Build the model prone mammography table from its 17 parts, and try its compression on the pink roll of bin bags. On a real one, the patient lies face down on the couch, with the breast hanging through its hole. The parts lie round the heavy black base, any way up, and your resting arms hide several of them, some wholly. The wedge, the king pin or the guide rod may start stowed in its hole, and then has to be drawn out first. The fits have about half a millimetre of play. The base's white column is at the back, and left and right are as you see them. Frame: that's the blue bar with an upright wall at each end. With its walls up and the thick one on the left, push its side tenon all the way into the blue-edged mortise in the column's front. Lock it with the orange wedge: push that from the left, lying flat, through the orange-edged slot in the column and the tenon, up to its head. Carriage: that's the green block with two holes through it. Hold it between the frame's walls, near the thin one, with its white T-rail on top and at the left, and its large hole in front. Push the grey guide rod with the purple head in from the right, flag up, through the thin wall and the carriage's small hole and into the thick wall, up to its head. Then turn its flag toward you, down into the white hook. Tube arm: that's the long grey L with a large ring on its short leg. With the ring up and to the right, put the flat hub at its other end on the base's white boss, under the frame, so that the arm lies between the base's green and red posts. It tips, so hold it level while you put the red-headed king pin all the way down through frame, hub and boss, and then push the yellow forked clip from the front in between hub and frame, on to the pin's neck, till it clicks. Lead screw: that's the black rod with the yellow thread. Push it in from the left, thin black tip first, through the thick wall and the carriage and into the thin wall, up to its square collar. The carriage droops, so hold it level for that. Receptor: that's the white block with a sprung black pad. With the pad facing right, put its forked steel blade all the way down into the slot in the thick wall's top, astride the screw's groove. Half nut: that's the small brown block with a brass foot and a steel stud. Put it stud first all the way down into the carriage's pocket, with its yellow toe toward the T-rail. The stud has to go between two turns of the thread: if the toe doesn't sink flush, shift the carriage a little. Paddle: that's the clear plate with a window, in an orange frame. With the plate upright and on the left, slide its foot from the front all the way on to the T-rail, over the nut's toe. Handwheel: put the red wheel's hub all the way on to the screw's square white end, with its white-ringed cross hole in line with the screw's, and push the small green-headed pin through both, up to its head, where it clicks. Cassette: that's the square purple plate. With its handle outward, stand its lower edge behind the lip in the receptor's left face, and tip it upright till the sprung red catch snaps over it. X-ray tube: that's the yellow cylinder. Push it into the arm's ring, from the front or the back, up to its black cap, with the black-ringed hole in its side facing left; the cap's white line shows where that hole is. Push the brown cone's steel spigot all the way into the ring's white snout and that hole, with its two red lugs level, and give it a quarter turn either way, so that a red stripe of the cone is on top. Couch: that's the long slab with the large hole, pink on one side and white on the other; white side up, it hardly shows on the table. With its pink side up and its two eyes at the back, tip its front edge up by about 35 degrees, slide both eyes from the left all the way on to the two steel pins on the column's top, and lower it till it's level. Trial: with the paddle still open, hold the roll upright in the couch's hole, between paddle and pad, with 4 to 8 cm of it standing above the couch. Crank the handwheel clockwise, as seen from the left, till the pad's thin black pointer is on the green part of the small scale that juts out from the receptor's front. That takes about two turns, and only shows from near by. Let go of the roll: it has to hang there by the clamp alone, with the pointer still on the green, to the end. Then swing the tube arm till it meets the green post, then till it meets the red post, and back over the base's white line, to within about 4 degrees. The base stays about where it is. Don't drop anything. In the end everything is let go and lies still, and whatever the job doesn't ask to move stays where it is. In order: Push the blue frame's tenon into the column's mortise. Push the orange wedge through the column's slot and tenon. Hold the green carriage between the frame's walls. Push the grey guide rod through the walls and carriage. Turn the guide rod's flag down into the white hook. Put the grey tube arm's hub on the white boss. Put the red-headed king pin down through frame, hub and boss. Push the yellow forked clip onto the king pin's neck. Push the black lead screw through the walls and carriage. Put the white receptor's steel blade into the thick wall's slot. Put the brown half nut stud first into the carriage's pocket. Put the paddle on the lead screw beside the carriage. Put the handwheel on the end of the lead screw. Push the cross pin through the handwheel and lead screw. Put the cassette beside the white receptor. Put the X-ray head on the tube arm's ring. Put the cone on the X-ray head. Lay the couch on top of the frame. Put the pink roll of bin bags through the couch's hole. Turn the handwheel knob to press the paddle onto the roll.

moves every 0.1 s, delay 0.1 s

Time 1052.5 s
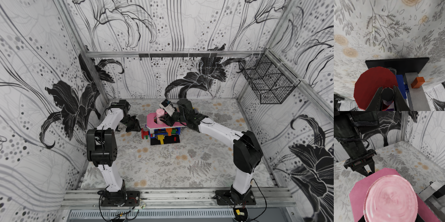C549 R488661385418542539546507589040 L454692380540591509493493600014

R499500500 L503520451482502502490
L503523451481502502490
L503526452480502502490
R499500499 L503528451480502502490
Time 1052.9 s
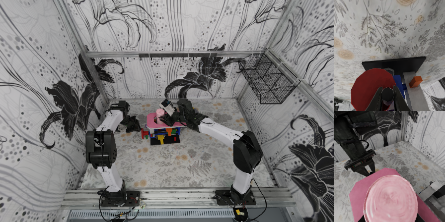C549 R488661385418542539546507589040 L454693381541590514492488599014

L502529452479502502490
L501529453479502502490
L501528454479503502490
L501528457479503502490
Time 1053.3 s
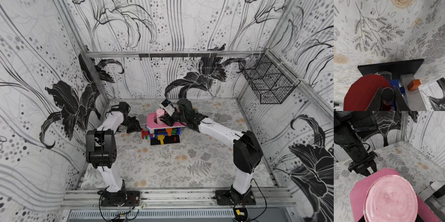C549 R488661385418542539546507589040 L454696382541590517491485599014

L501526459480503502490
L501522461481503502490
L501516464483503502490
R500500500 L500510470486502502490
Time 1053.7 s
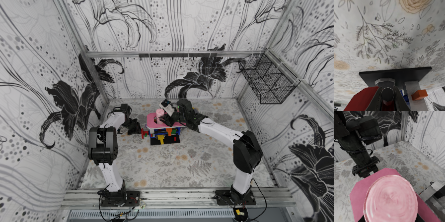C549 R488661385418542539546507589040 L454702381541591512492491599014

L500506476489502501490
R499500499 L499504482492502501490
L500503485492502501490
L501502487492502501490
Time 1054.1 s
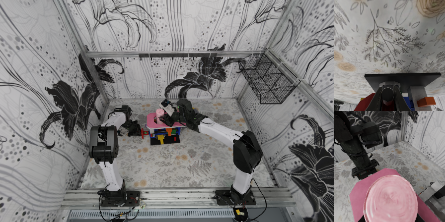C549 R488661385418542539546507589040 L455705379541591505492497600014

L501502488493502501490
L501502488494501501490
L501502488495501501490
L501502488495501501490
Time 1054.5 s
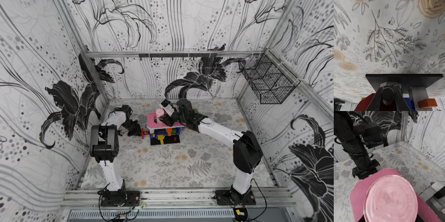C549 R488661385418542539546507589040 L455705378541591503493500600014

L501502488495501501490
L500501489495501501490
L500501491496501501490
L499500492
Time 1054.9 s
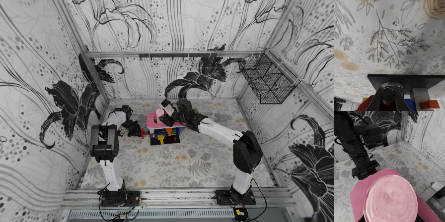C549 R487661385418542539546507589040 L455705378541591501493501600014

L499500495
L498500497
L499499498
hold
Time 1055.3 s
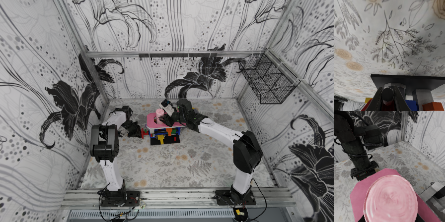C549 R487661385418542539546507589040 L455705376541591499494504600014

hold
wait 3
L500498507502500500490
L500496514
L500493518
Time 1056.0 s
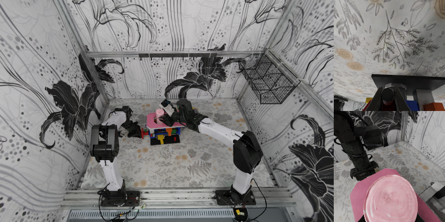C549 R487661385418542539546507589040 L455705375541591498494505600014

L500491521503500499490
L500490518503500499490
L501488516
L501486513
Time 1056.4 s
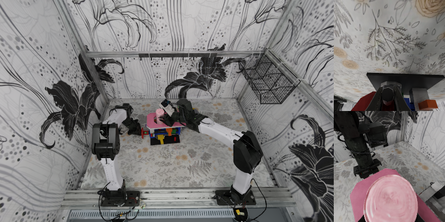C549 R488660385418542539546507589040 L455704380539592498495504600014

L501484511501499498490
L502483506
L502483503498500497490
L502484499498500497490
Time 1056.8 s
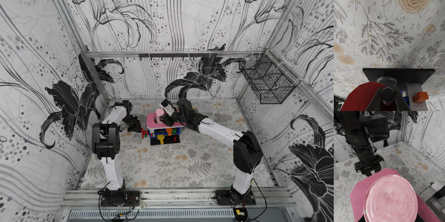C549 R488660385418542539546507589040 L454700382538592500494502600014

L502484496497500497490
L503486493497500497490
L504484490497501497490
L505485486497501497490
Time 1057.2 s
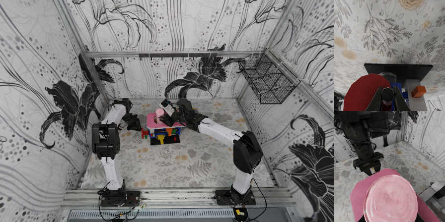C549 R488660385418542539546507589040 L454696383538592499494503600014

L505483482497501497490
L505483476495501497490
L505482471494501497490
L506487466492501497490
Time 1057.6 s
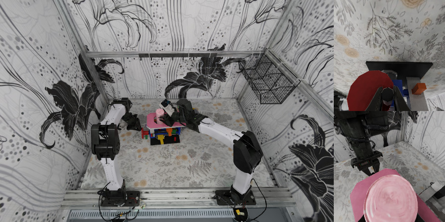C549 R488660385418542539546507589040 L454693382539592500494503600014

L506492463489501497490
L505496462487501497490
L505500463487501497490
L504503465487501498490
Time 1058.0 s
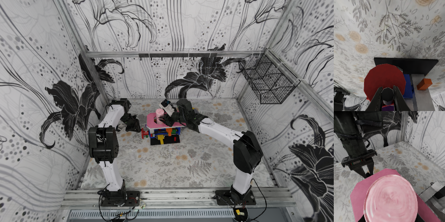C549 R487660385418542539546507589040 L455690376540592497494506600014

L504505469489501499490
L503503480493500499490
L503499486497500499490
L503498487
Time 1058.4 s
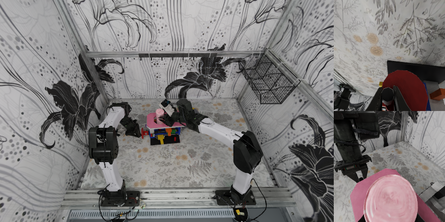C549 R487660385418542539546507589040 L455693369540591488495516599014

L502498487498500500490
L502496487
L502496486
L502497485
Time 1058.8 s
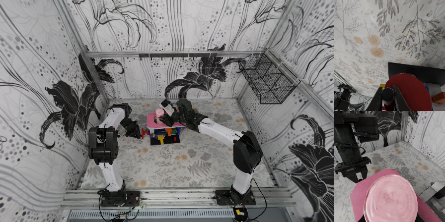C549 R487660385418542539546507589040 L455695368540591488494516599014

L502496486
L502495486
L502494486497501500490
L502494487497501500490
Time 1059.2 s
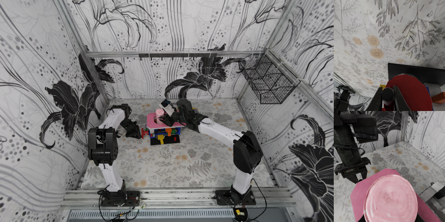C549 R487660385418542539546507589040 L455695368540591489494515599014

L502494487497501500490
L502494487497501500490
L502494487497501499490
L501495487496501499490
L501496487495501499490
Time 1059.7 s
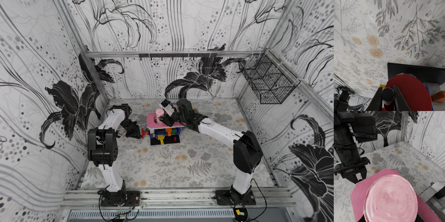C549 R487660385418542539546507589040 L455695368539591490494513599014

L500497487495501500490
L500497487495501500490
L500497487495501499490
L500497487495501499490
L500497487495501500490
L500497487495501500490
L500497487495501500490
L500497487495501499490
L500497487495501499490
L499501485496501500490
R500500501 L497504482496500500490
L497507483497500501490
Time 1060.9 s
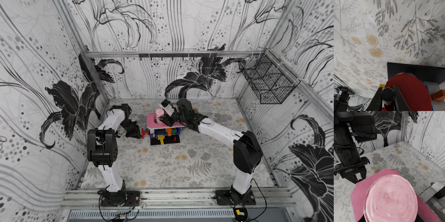C549 R487660385418542539546507589040 L455695368539592492494511599014

L496509484496500501490
L496512485495500501490
L496514487495500501490
L496516490496500501490
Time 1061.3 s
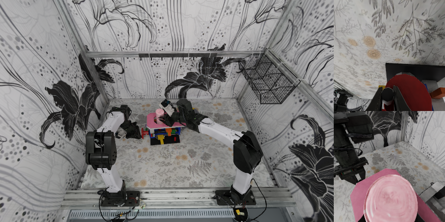C549 R487660385418542539546507589040 L455696367539592497494506600014

L496516493497500501490
L496516497498500501490
L495517500499500502490
L495517505500500502490
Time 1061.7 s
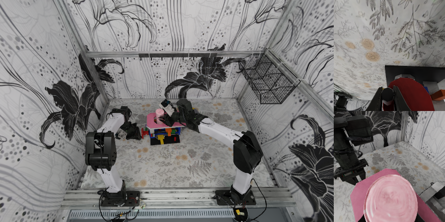C549 R487660385418542539546507589040 L455698367540592498494505600014

L495518509502500501490
L495518514503500501490
L495519519505499501490
L495518523506499501490
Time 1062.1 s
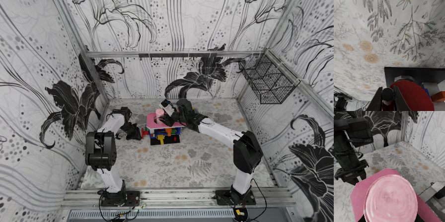C549 R487660385418542539546507589040 L455699368540592499494504600014

L495519529507499501490
L495518534508499501490
L495517539510499500490
L496513542511499500490
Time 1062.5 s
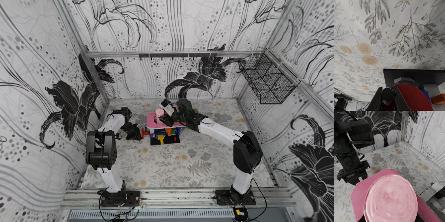C549 R487660385418542539546507589040 L455701368540592499495504600014

L496510546513498500490
L496508549513498499490
L496505552515498499490
L496502555516498499490
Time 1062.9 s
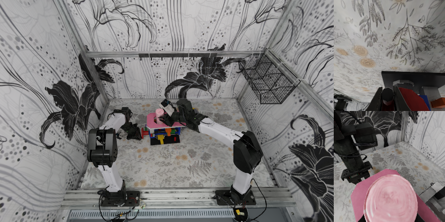C549 R487660385418541539546507589040 L455702370539592497496505600014

L497499557517497499490
L497496559518497498490
L498494561519497497490
L498492561519497497490
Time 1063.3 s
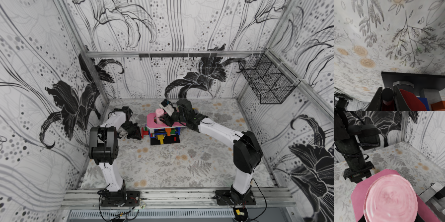C549 R487660385418541539546507589040 L455703370539592493496509600014

L499489563520497497490
L499486564521497496490
R499501500 L500484565522497496490
L500482565523497495490
